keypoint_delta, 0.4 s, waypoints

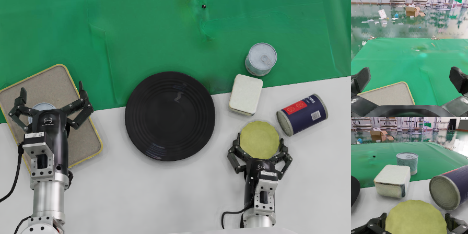R 220 1191 179, 12 50 86, 99 0 -14, 105. L -272 981 273, -10 30 95, 99 -2 11, 119. Camera 1196, 0 98 19, 100 0 0

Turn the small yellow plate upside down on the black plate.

R502452499514499498482500503
